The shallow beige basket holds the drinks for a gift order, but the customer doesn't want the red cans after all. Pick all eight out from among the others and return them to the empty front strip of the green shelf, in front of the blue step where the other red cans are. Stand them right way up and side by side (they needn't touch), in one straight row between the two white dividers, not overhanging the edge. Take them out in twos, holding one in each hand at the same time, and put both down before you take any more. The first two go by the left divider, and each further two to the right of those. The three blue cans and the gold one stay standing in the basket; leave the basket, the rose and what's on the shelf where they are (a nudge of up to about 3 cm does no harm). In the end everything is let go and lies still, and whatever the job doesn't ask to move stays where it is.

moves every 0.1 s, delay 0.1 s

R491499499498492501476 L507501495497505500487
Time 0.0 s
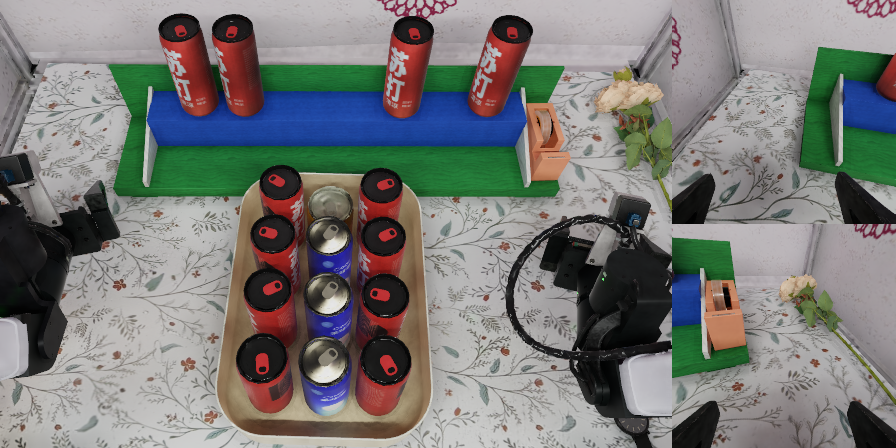C559 R591657343533527590594490469090 L409650352482530594598496520090

R482498498496485501476 L514501490495509499487
R464495493493472502488 L529502477490517499492
R449494489490462503500 L542502466486523499500
R436496482487453504500 L554505452482528499500
R428500476484448505500 L561511442477530500500
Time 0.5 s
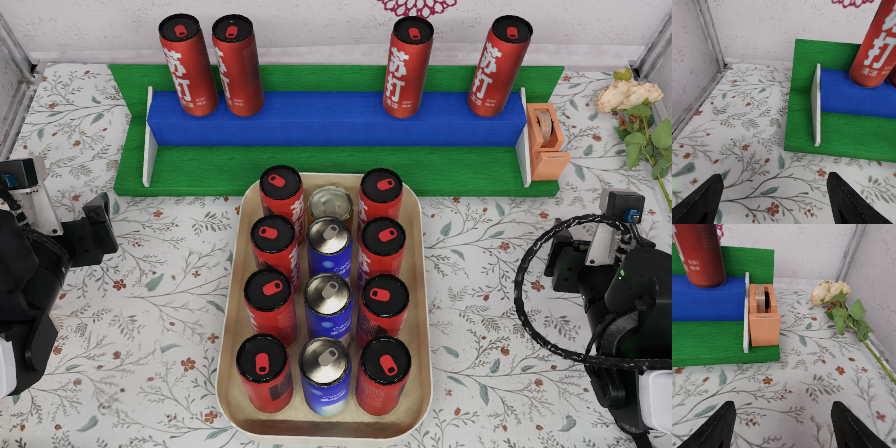C559 R582653341509531595599491493067 L416647346494536593600496507077

R424494474485446505500 L566514433474532501500
R422486472487446506500 L565515427472532503500
R424479472491448505500 L562509428473531505500
R426475472493450504500 L558498432477530507500
R427472472496450503500 L555489438482528508500
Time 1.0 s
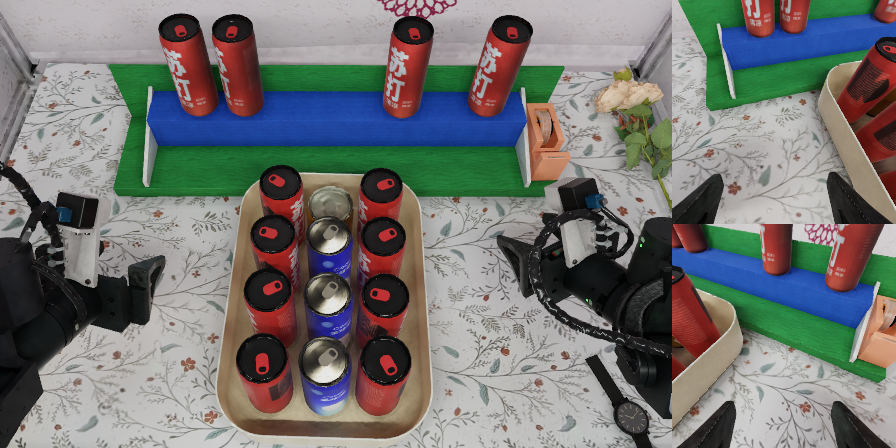C559 R558646336453541578586499551067 L441644324528554579595497469077

R430470473497451503500 L551486442485526510500
R435474473497451503500 L547484449489522510500
R439476472498452503500 L544481455492518510500
R446481472499455502500 L540481463495514508500
R452484472499457502500 L538481469497511506500
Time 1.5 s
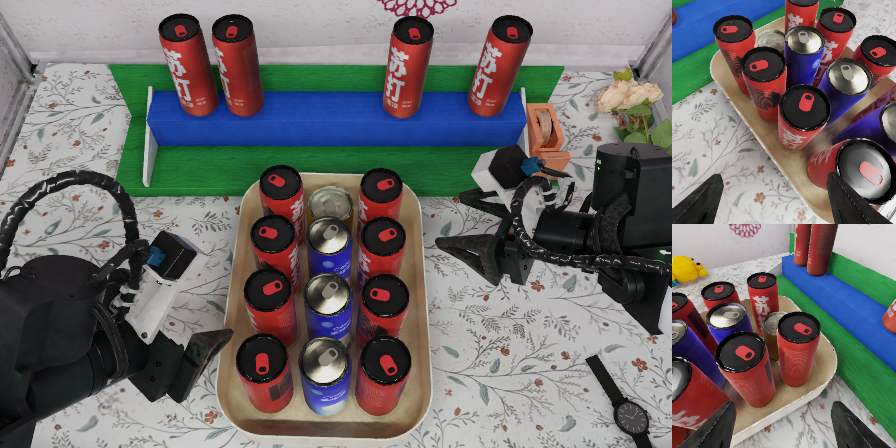C559 R532635332417541538543501590067 L467635302551566555574499433077

R463491477499465502500 L532488477498508504500
R471496481499472501500 L527491482499506502500
R483503490500485501500 L517496491500504499500
R490506500501495502500 L510500497502502498500
R496503502 L504497502503500496500
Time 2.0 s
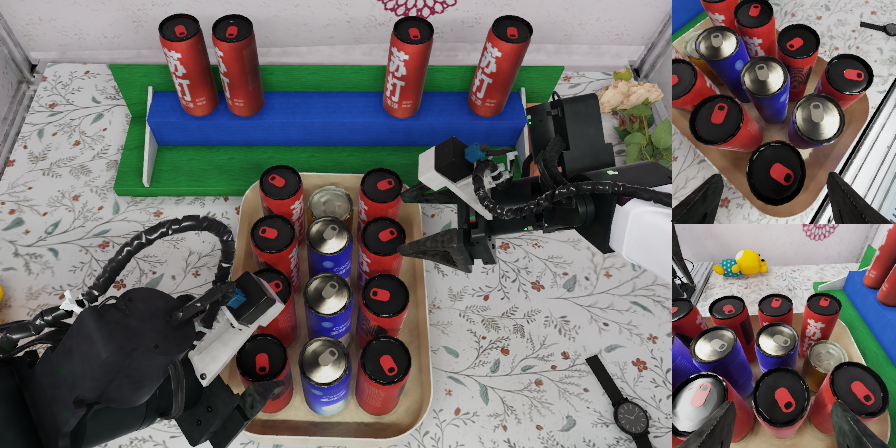C559 R520633330410542509509500600067 L480634292555572543562500421077

R497501501 L503498502502500497500
R497501498 L501497502
R498502497 L501495502
R498502496497499501500 L501496501
R498502496497499501500 L501496500
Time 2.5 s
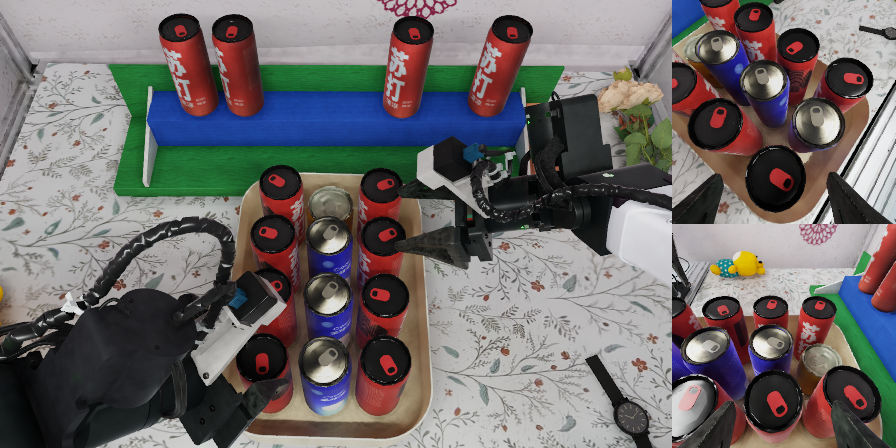C559 R519633332409541510510496599067 L481634293556571544562500421077

R498502496497499501500 L501497500
R498502496497499501500 L500498500
R498501496
R499499497
hold
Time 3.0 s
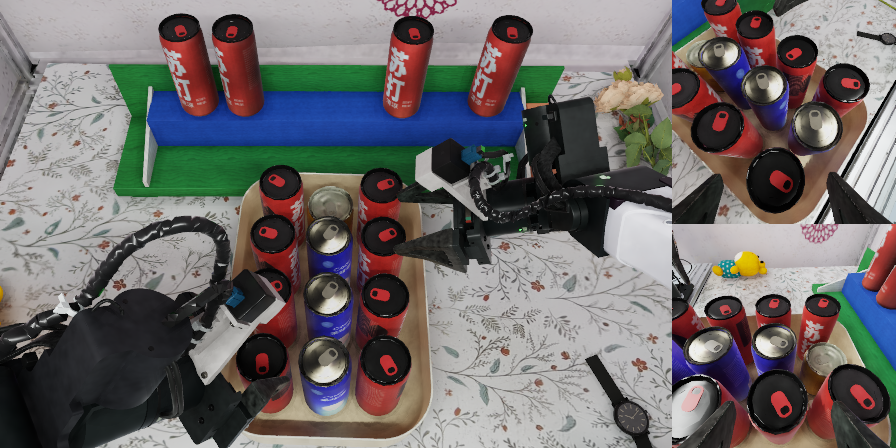C559 R519634331409541509509499600067 L481633293557569545562500421077

hold
hold
hold
hold
R496506503502501499500 L501505502
R492511506503502498500 L503509503500500499500
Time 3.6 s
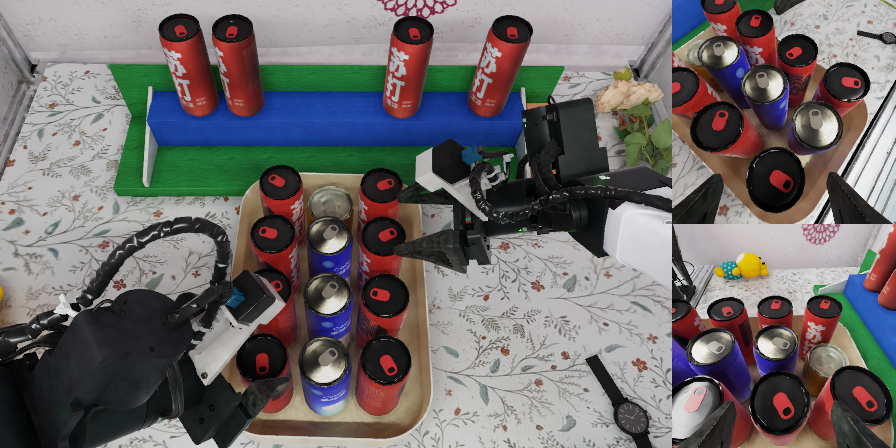C559 R519634330409540508509500600067 L481633293557569545562500421077

R487520508504503499500 L505517506501500497500
R486525513505504500500 L507522508502500496500
R490528514506504500500 L509522507502500496500
R492525515507504500500 L510519506503501495500
R496519508504502500500 L507516503502501498500
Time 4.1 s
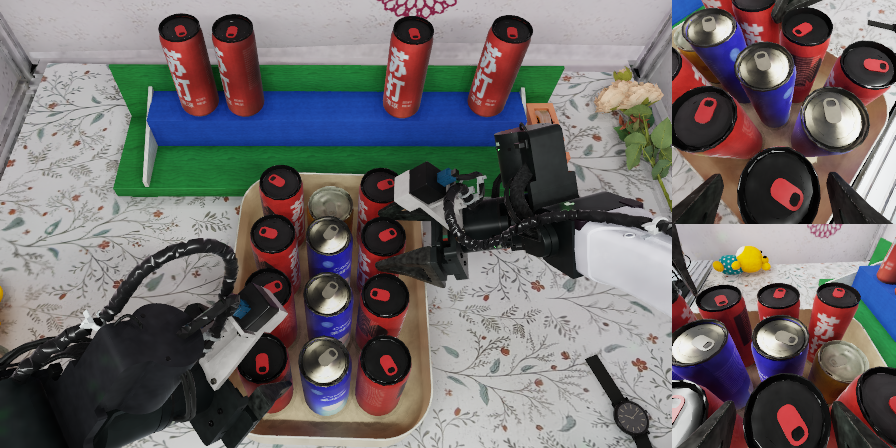C559 R514643330409540508508500600067 L481643294557569545563500422077

R498515501501500499500 L502516499500501501500
R499508501 L502509499
R500504501 L502504500
R500503502 L502502500
R500503502 L502502499
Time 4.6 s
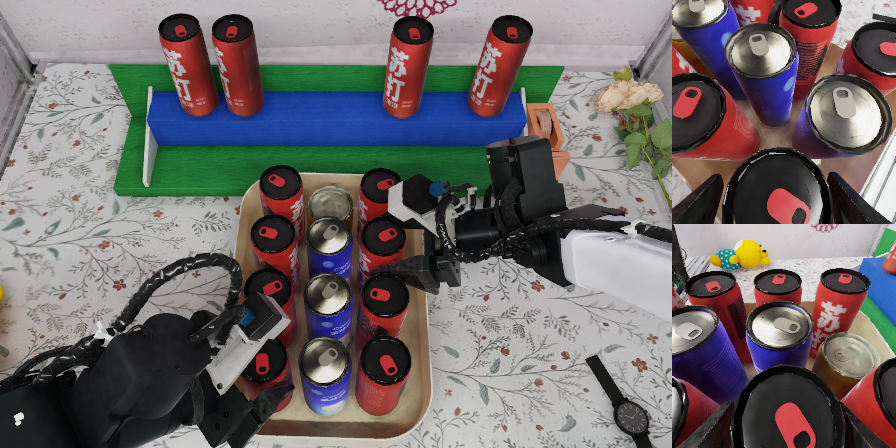C559 R513647330409540507508501600067 L482647294557568546563500422077

R500503502 L502502499
R501503502 L501502499
R501503502 L501502499
R501502502
R500501502
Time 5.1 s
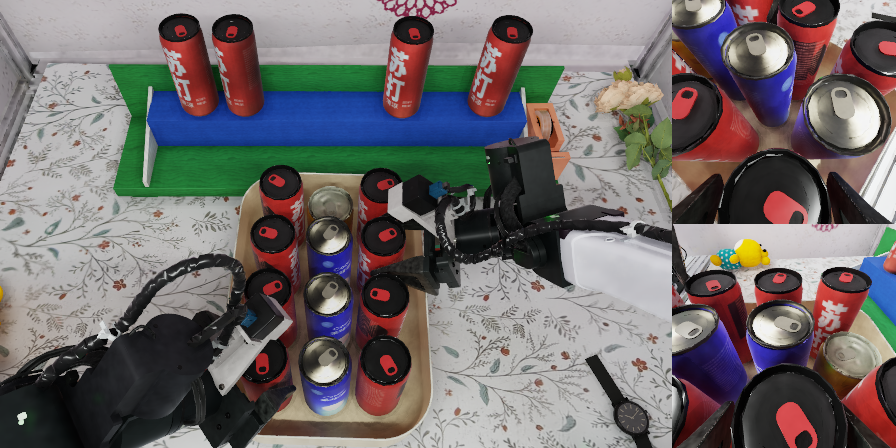C559 R513648329409540507508501600067 L482648294557569545562500422077

R500501502
R500501502
hold
hold
hold
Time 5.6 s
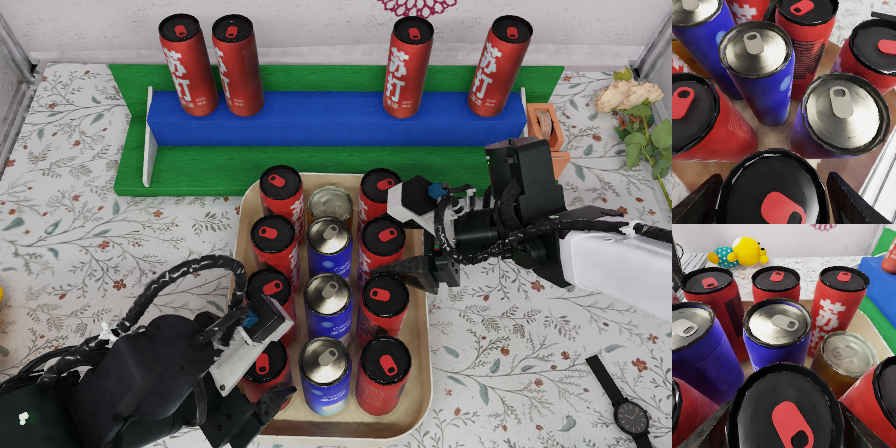C559 R513648330409541508509499600067 L482648294557569545562500422077

hold
R500500500500500500460 L500500500500500500460
R500499500500500500460 L500500500500500500460
R500500500500500500460 L500500500500500500460
R500499500500500500460 L500500500500500500460
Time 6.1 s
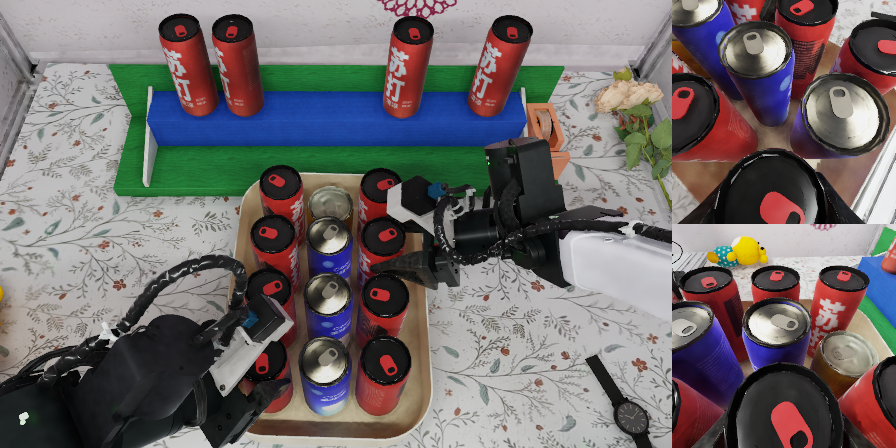C559 R513648330409541508509499600055 L482648294557569545562500422055

R500500500500500500460 L500500500500500500460
L500500500500500500460
R499483503503501502490 L505480504503499496490
R498467507507501503490 L510459507506499491490
R500450503504503502490 L505446504504497495490
R501433500501505501490 L500434502502496497490
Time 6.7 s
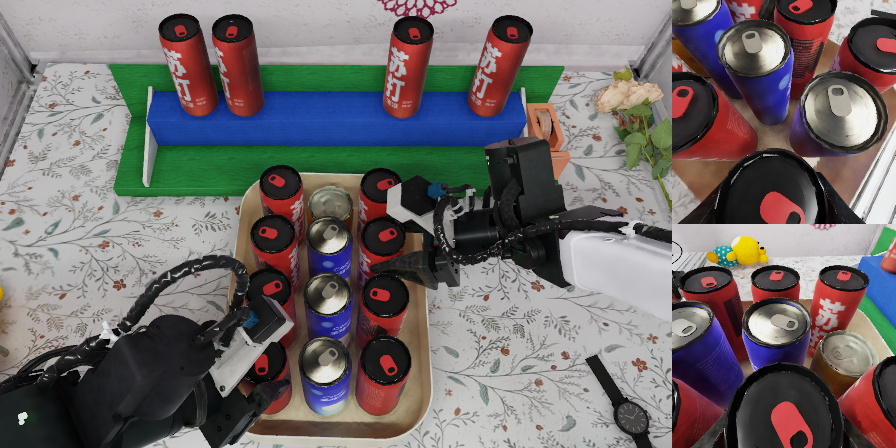C559 R513648330410542509509500600055 L482647293556570544562500421055

R501410497500506502490 L496417502502493497490
R501395494500506503490 L490413502501491499490
R501395494500507503490 L478417503500490501490
R501401493498509503490 L467423504499490502490
R494414505500511504490 L461434513500491501490
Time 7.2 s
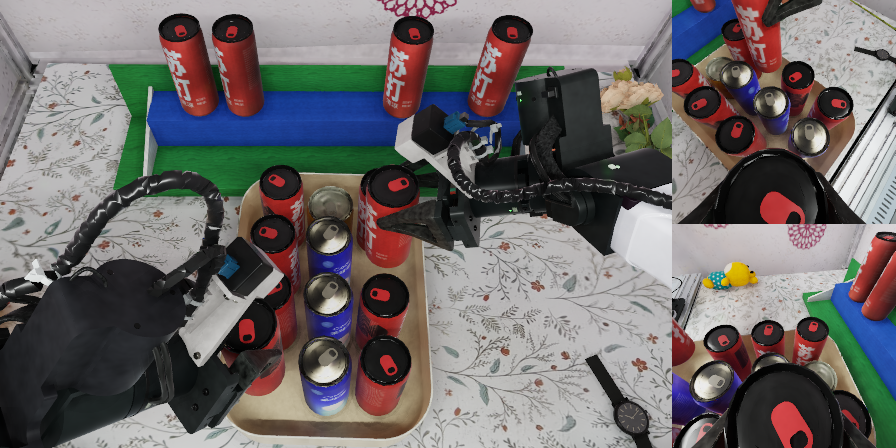C559 R514620331412544517518500598055 L481618293554570547566500425055

R488422516502513505490 L461441520501493499490
R480432535506514507490 L468452536505495497490
R474441551509515508490 L476457547508498496490
R469461567510515509490 L482466563511497495490
R467471575513515510490 L485469576515495494490
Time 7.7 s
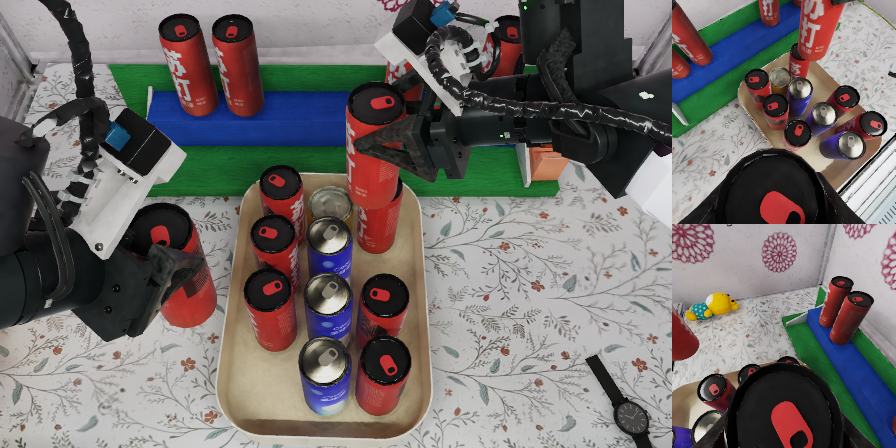C559 R507601342414543529532500595055 L464602309542572556579501439055

R471479571511512508490 L486475584517491493490
R475479564510510507490 L485475591520488492490
R483480542508507506490 L483478593521485492490
R489483524506505505490 L481482593521482493490
R493475510507503506490 L479488591520481493490
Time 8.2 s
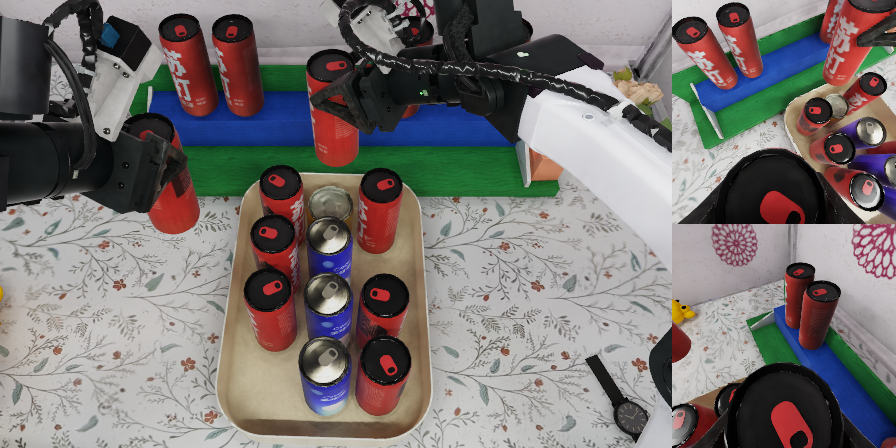C559 R498613364421547538545503590055 L454608339531570564589501455055

R494467506509501507490 L476493589518479494490
R495464506510501507490 L473497586517480494490
R496463506510501507490 L471499583517481495490
R496463506510500507490 L472496574518483496490
R496463506510500507490 L473491568519484496490
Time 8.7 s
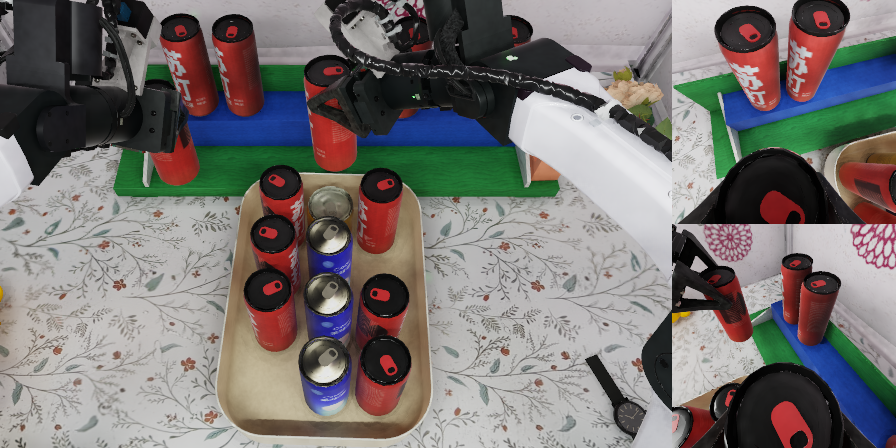C559 R497615365422549539546504589055 L446626367517570570597501476055

R496464506511500507490 L478485555519487496490
R496466505510499507490 L481483545518489497490
R497473503508499505490 L488482533516493497490
R499479500506499504490 L493484524514496498490
R500486498503499502490 L495492514509498498490
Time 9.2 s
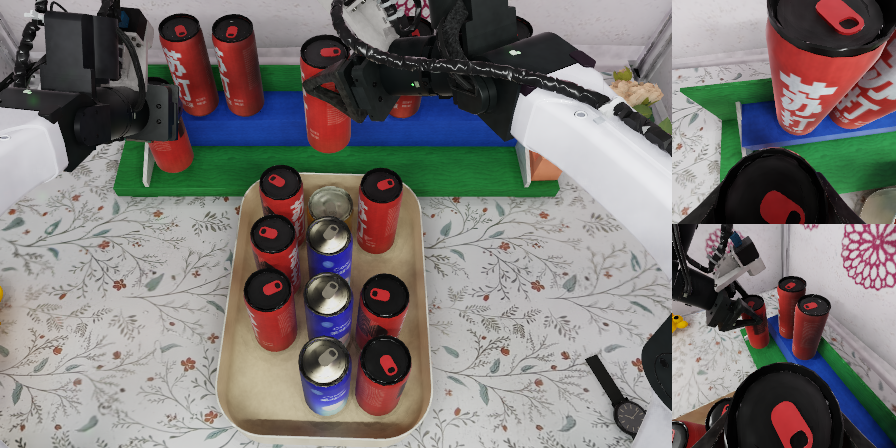C559 R496609367420542542547500588055 L440637379508568573599501488055

R501492496 L496502507504499499490
R501495496 L495507503500499499490
R501495496 L495508501499499500490
R501496497 L495500503
R501498498 L495500503
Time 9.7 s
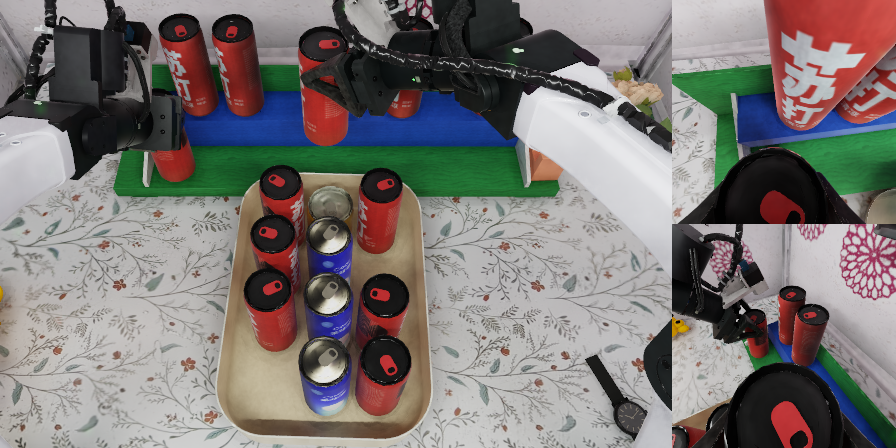C559 R495607367419540542546499589055 L439642378508569572599501488055

R501501499 L495500503
R501503499 L495500503
R501504499 L495500503
R501504500 L495500503
R501503500 L495500503
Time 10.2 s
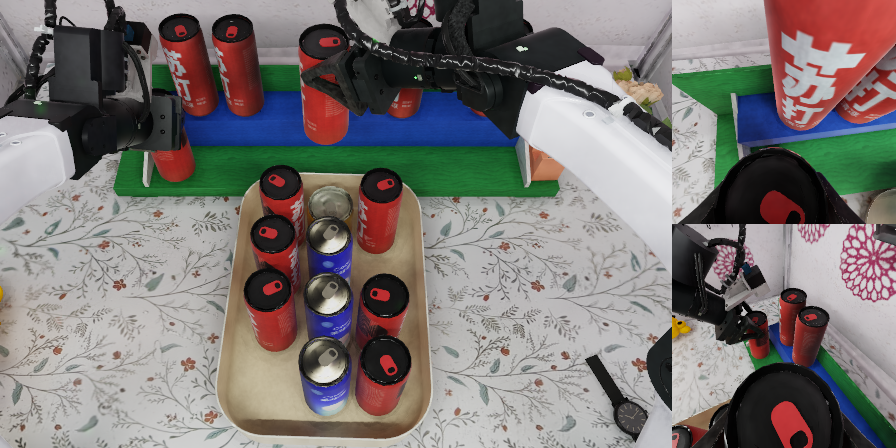C559 R495606366419540542546499589055 L439642378508569572599501488055

L496500503
L497500503
L498500502
hold
hold
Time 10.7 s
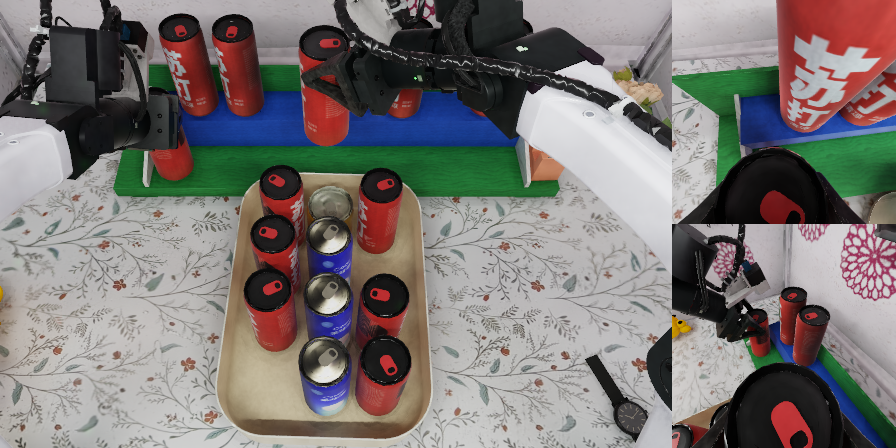C559 R496606366419540542546499589055 L439642379508569572599500489055

hold
L500500501500499500514
L500500501500499500512
L500500500500499500511
L501501498
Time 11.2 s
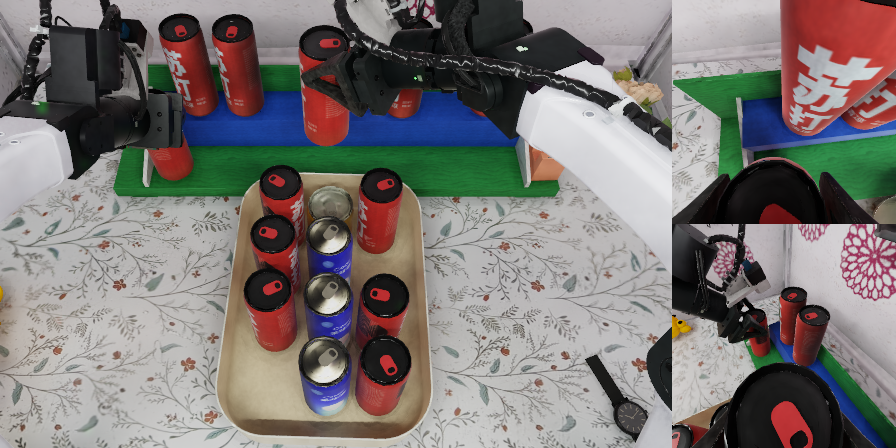C559 R496606366419540542546499589055 L438641380507568573599501489066

L501502497
L501502497
R494502503500502500490 L501495496497501500500
R487504506500503500490 L501488494496501500500
R478506512501506501490 L501474492495501500500
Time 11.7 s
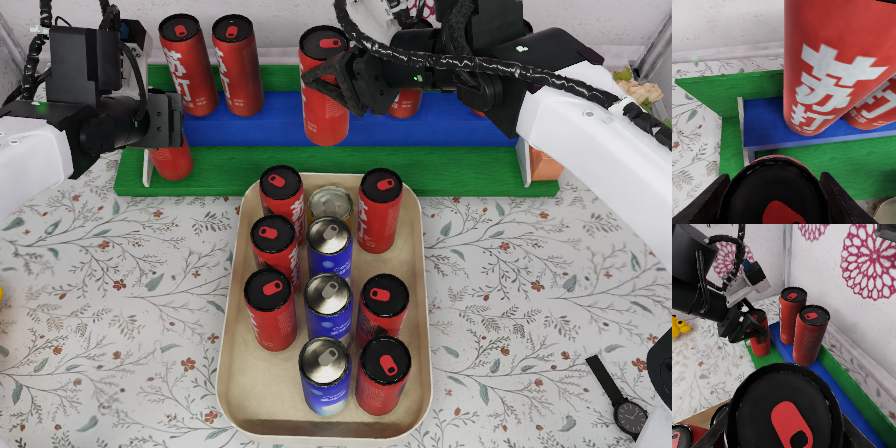C559 R495606366419541542546499589055 L438642379507569572599501490066

R470508518501508501490 L501461492496501500500
R462513525501510501490 L508456481497505500500
R458521531500512501490 L515457469498509500500
R457531532499513501490 L529460452502516499500
R456535532499514501490 L540458444507522498500
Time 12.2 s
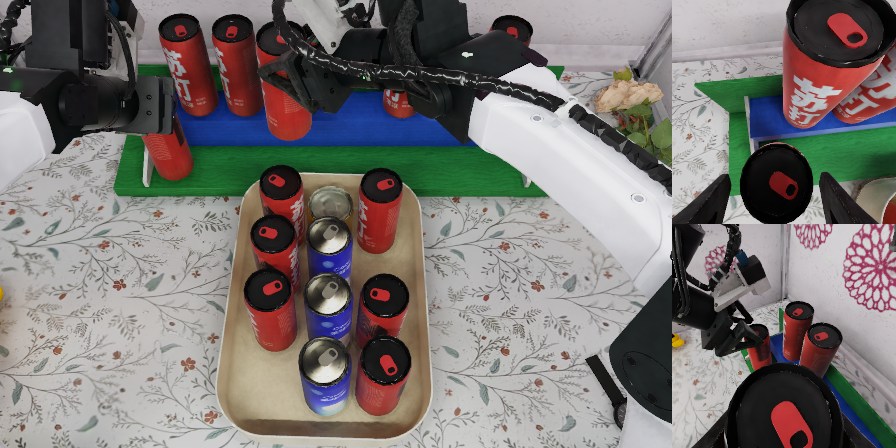C559 R482606368421539547550499586055 L438632376507572569599501489066

R456537530500514501490 L551468432508529498500
R457535529501513501490 L555477429509532498500
R460536527502512502490 L555489427508533497500
R463537526503512503490 L555493427508534497500
R469540525503511503490 L554496428508533496500
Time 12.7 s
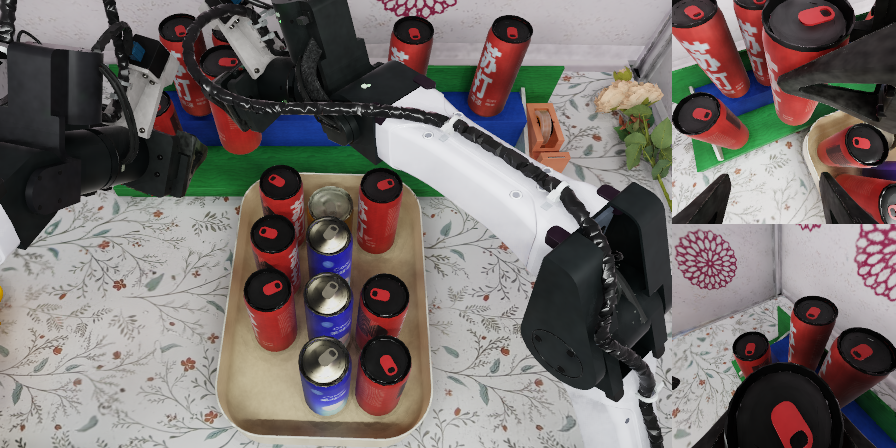C559 R464620373426541553558500582055 L455625349531567568591500458066

R472542524503510503490 L553498428509532495500
R478540523503509502490 L549502430508528495500
R482537522503508503490 L546505433507524495500
R488529518503506503490 L538506447506519495500
R492524514504504503490 L529507459506514495500
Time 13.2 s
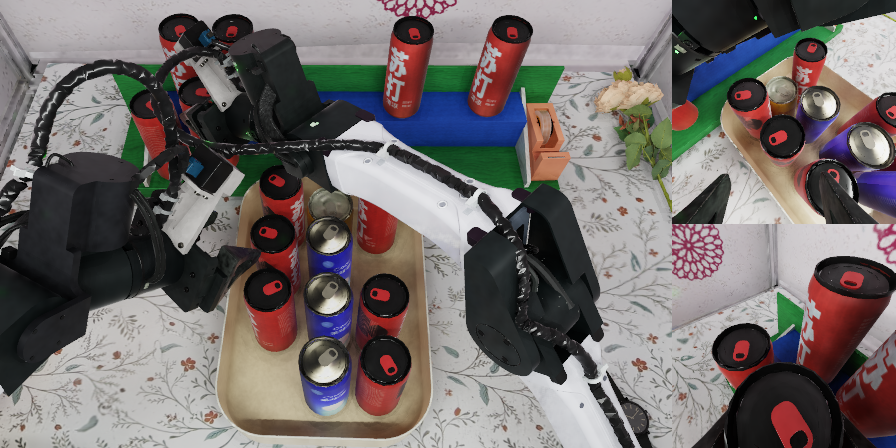C559 R455635376429542556562500578055 L474629321556562555570501428066

R495519511503503502490 L515509477504508496500
R496520508502502501490 L506511489502504498500
R498523507 L503504497502502498500
R498525507 L503498498503501498500
R499526507500503499490 L503495499503501498500
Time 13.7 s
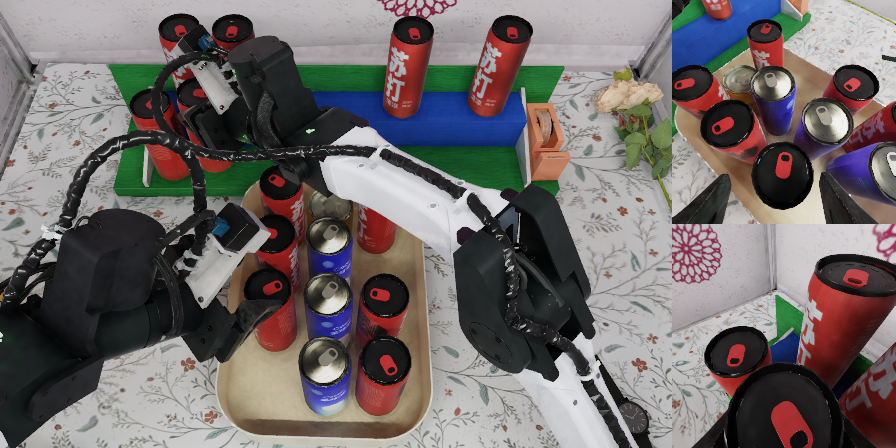C559 R454636377428539557562500578055 L479635312562561550563500422066

R499525507500503499490 L502496498502501498500
R499526507500503499490 L502496498
R499525507499503499490 L502496498
R499523506499503498490 L502496498
R500518504 L501496497
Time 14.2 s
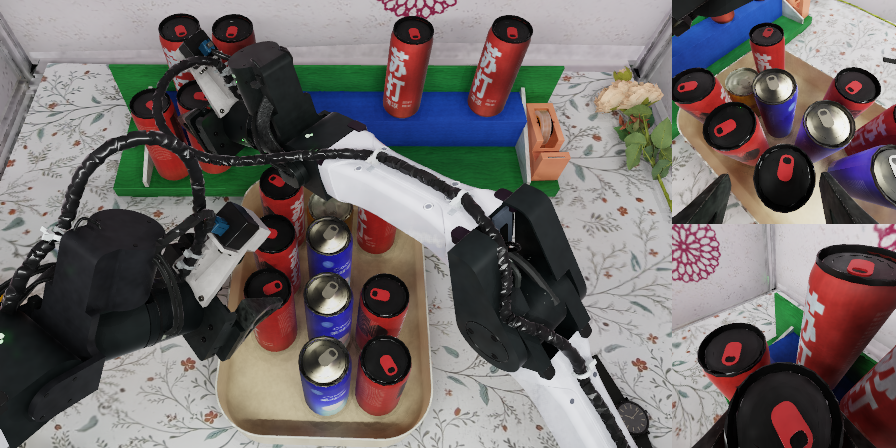C559 R453639378428539558563499578055 L479635313562560551563501423066

R501508502 L501497498
L501498498
L502500499
L501501498
L501501499
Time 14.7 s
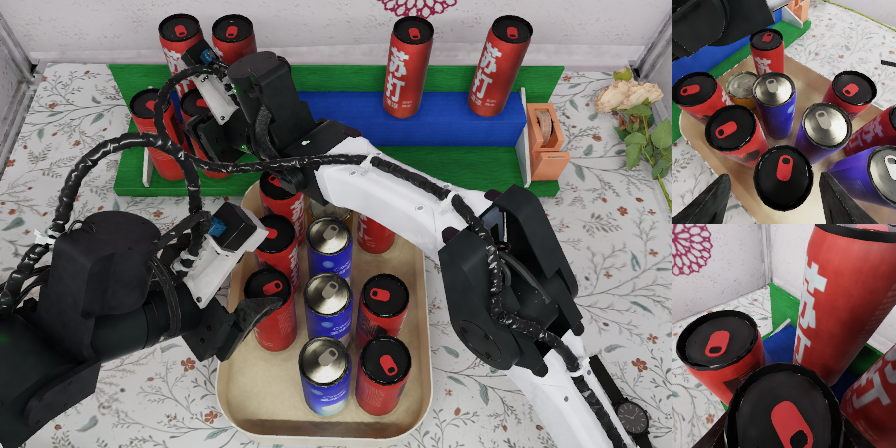C559 R454642379430540559564499577055 L479634313563558552563501422066

hold
hold
hold
R500501499500500500514
R500501499500500500513
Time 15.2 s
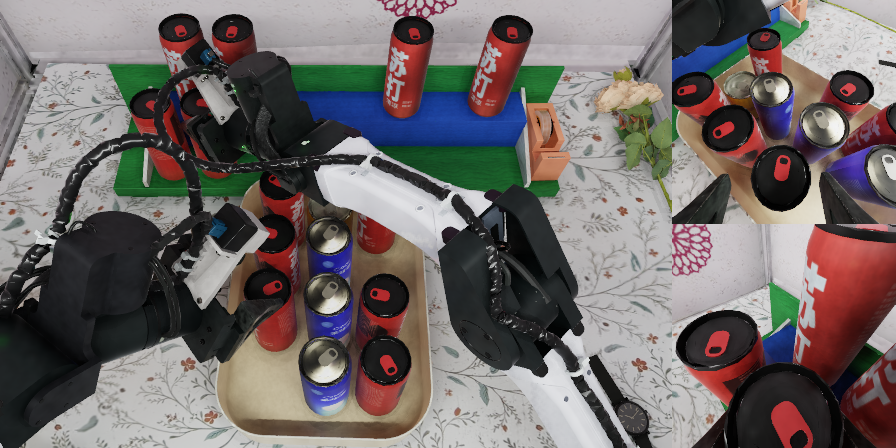C559 R453642379430540559564499577055 L479634312563558551562501422066

R500501499500500500511
R502507498497499498500
R502510497496499497500
R502510497496499497500
R502500497498499499500
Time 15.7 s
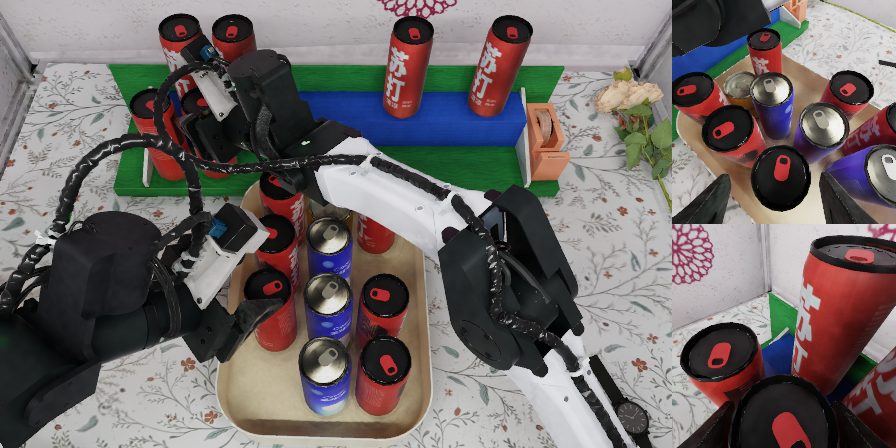C559 R453640380429536560564498576066 L479634312563558551562501422066

R502489498500500501500
R501471498503500505500
R501454498506500508500
R508445490507499509500
R514437481508498510500
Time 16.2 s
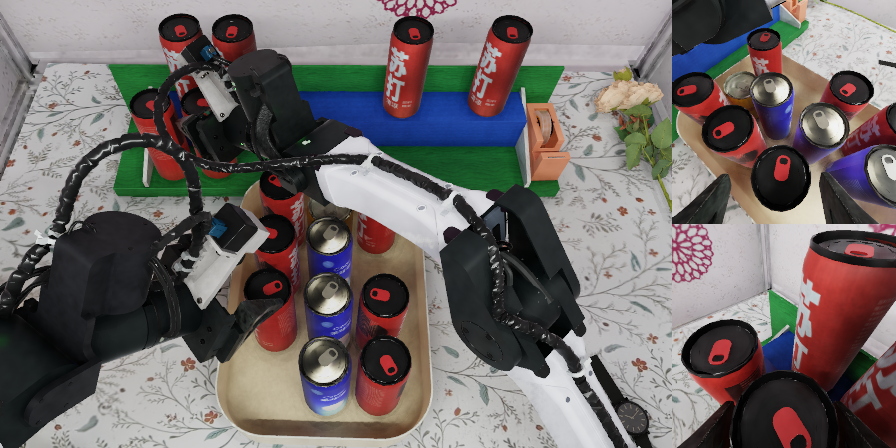C559 R454639379429537560565499576066 L479634312563558551562501422066

R524443468507497508500
R530450459506496506500
R537465450503496502500
R541477445501495500500
R545489440498495496500
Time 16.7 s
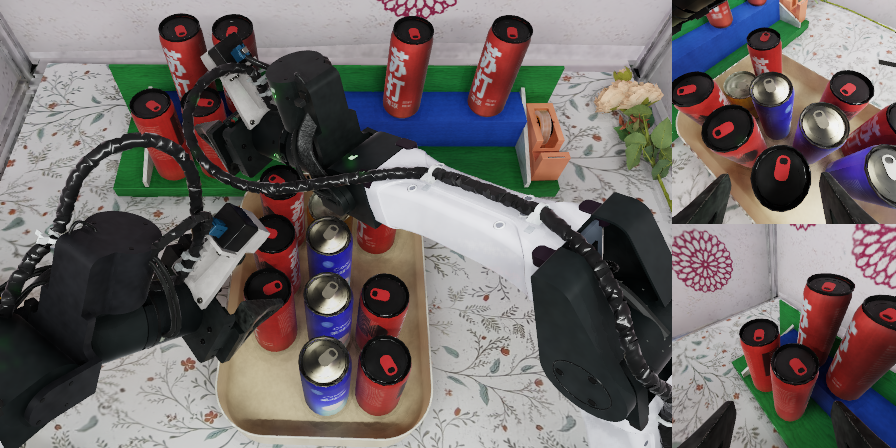C559 R466627364427534560563500577066 L479634312563558551562501422066

R546497436497495494500
R547504434495495491500
R549511432493495489500
R550517431491496487500
R552522430489498485500
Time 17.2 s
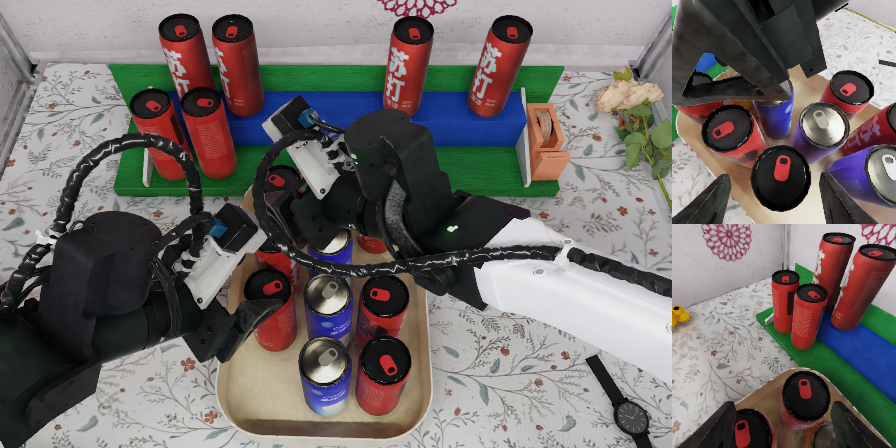C559 R486627337429545554560500580066 L480634312563559551562501422066

R551524430489500484500
R552525431489501483500
R550526436489504483500
R549526441489506484500
R544525449490507485500
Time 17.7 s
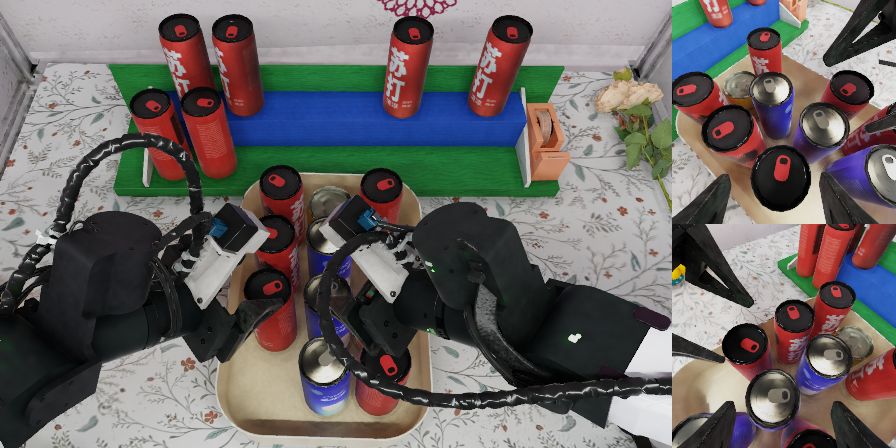C559 R504630309435560547557499582066 L480634312563559551562501422066

R540523456491508486500
R525514468494505491500
R512506478496502496500
R507504490497501498500
R505504496498502498500
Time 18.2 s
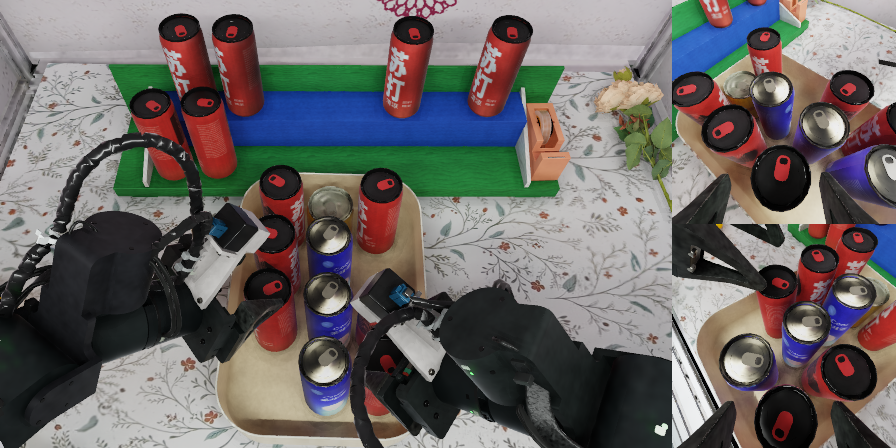C559 R512633293440567543558499581066 L480634312563559551562501422066

R505505499499502498500
R504504499
R504504500
R504504500
R504503500
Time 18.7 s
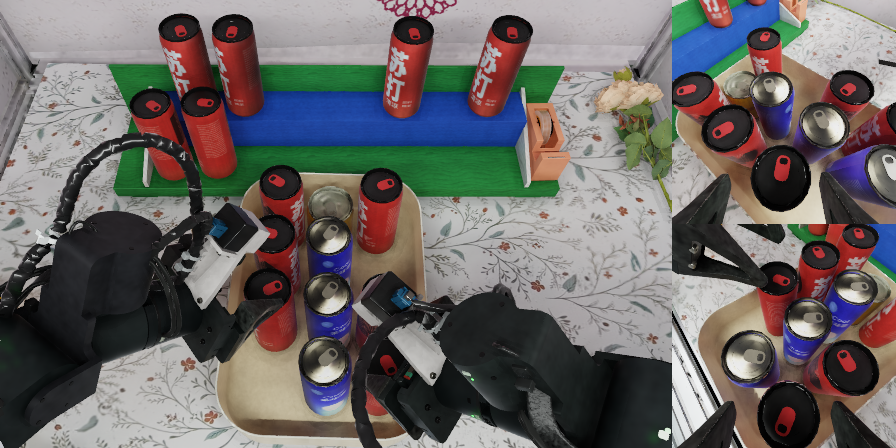C559 R512633292441568543559500581066 L480634312563559551562501422066

R503503500
R502501500
hold
hold
hold
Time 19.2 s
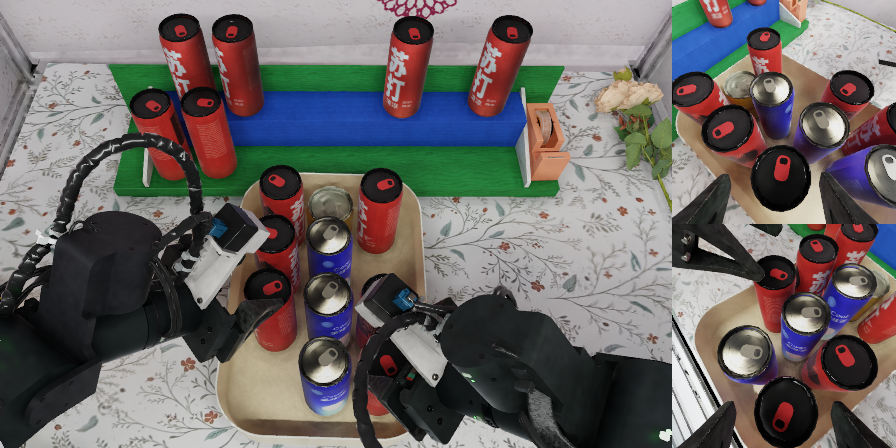C559 R513634292442569544560499580066 L480634312563559551562501422066

hold
R499505502500500501510 L502504502501500500510
R498510503499500502510 L505508505502499499510
R495516504500499503505 L508515508503499499506
R490518505501498506500 L510518510504498498500
R488518505502498507500 L508517510505498497500
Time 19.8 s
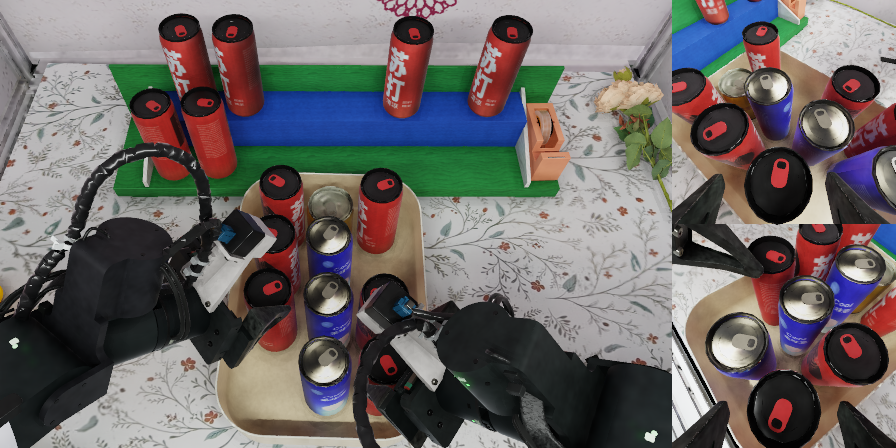C559 R514639292444570543560499580076 L481638313563559551562501421075

R487516505502498507500 L507515510505498496500
R490513503502498504500 L503513505502499498500
R494512501501499501500 L501514500499499500500
R496506501 L500508499
R495502501 L500504499
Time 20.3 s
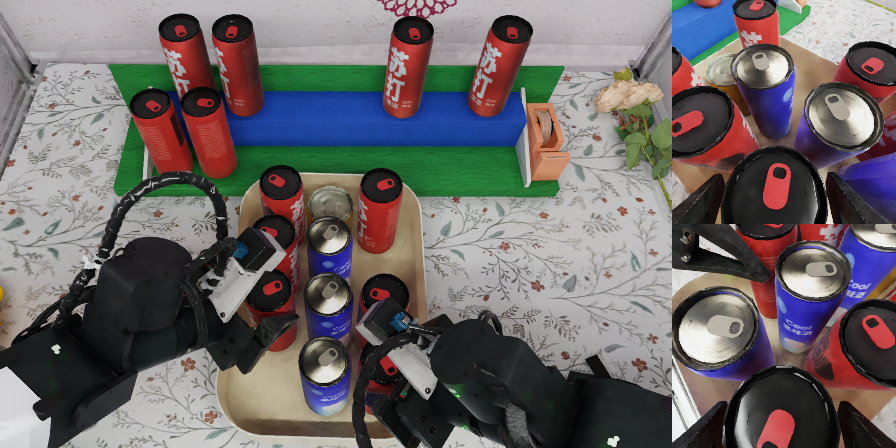C559 R514648292443570543560500580076 L482647314563558551562501422075

R495499502
R495499502
R495499502
R495499502
R496499501
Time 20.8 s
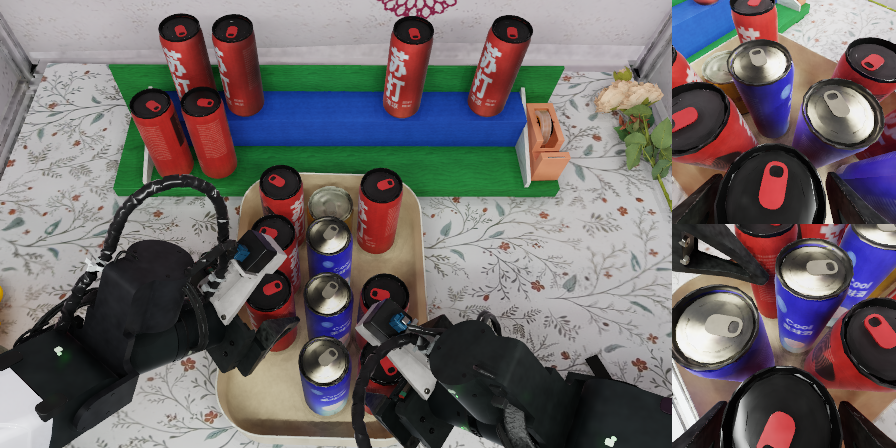C559 R514648293443570543560500580076 L483647313564558551562500422075

R497499501
R498499500
hold
hold
hold
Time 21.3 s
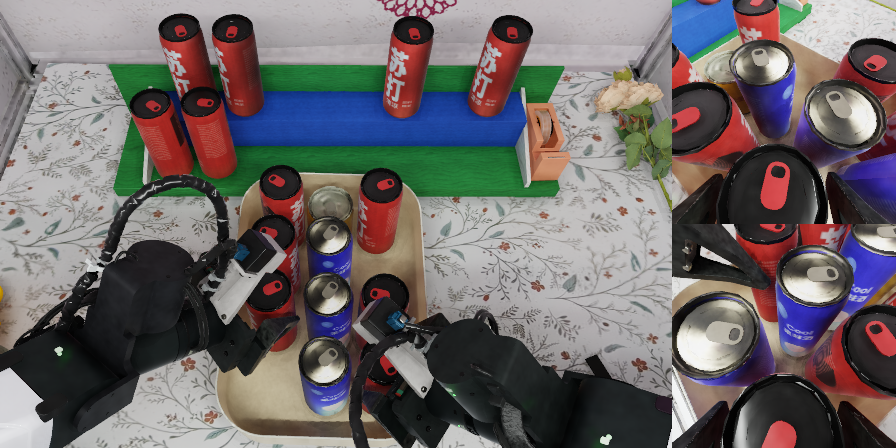C559 R513648293442569544560500580076 L482647314563558551563500422075

hold
R500500499500499499460 L500500500500501500460
R500500499500499499460 L500500500500501500460
R500500500500500499460 L500500500500501500460
R500500500500500499460 L500501500500501500460
R500500500500500499460 L501500500500501500460
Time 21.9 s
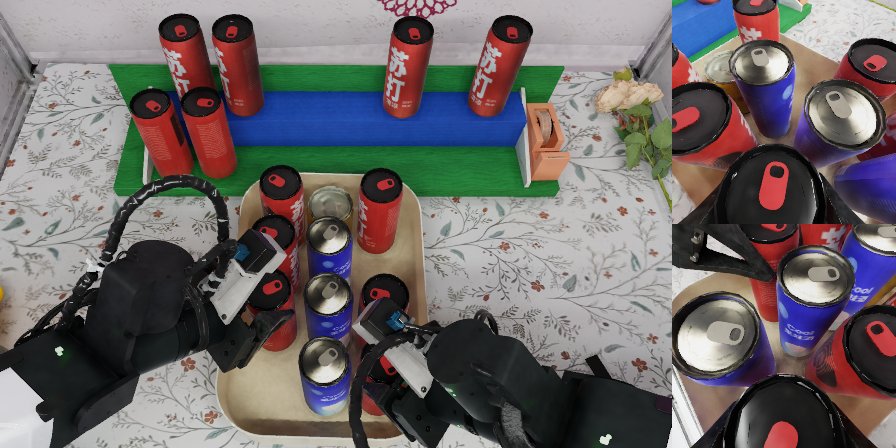C559 R513648293442569543560500580055 L482648314563558551563500422055

R501500500500500499460 L501501499500501500460
R495480502503500504490 L504478504505500497490
R489460505505500509490 L507456509509499493490
R495448503503500506490 L503444505506496496490
R499438501502501504490 L498433502503493498490
R502425499502501503490 L496412502503489498490
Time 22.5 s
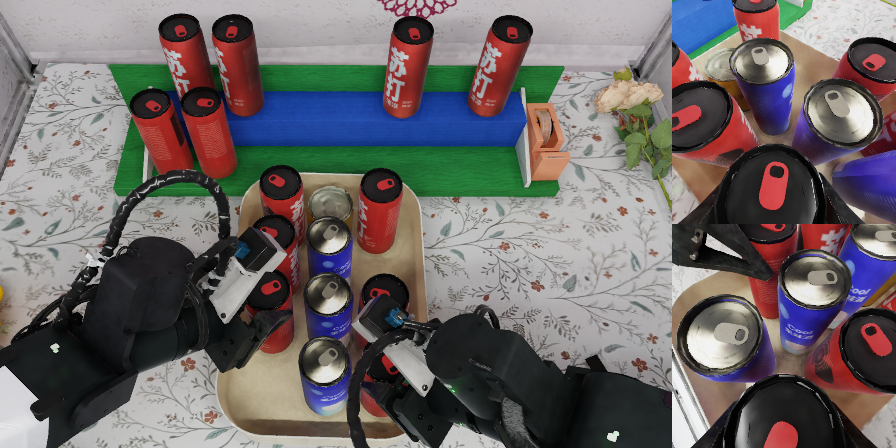C559 R513644292444571542560500580055 L482645313561561550563500423055

R505421497502502502490 L492403501502486498490
R509420496502503502490 L489402502502483498490
R511423495501505502490 L486407503502480498490
R506431503501505502490 L485415516503478497490
R501437511502506503490 L485422531504476496490
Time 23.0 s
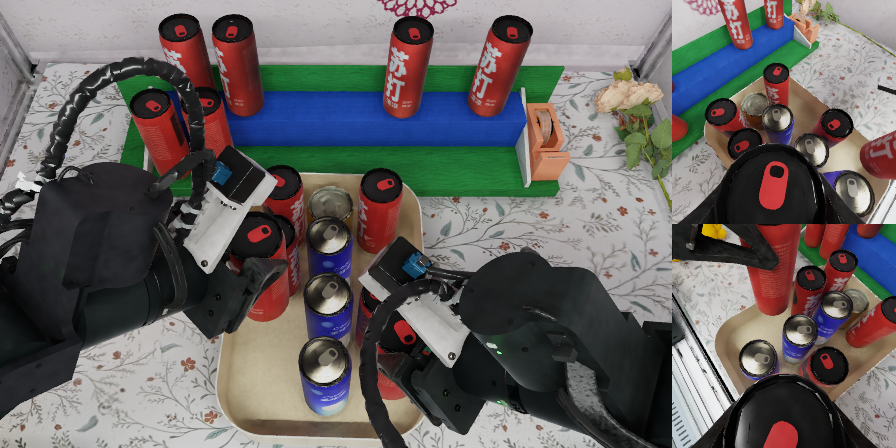C559 R514616291443570543560499580055 L482612313555560558573500431055

R493446527504505505490 L486432551505475495490
R488450540506504508490 L485436564508475493490
R484457555508502510490 L485446578511474492490
R479461562510499511490 L485453584513474491490
R477466565508500509490 L486465588514473490490
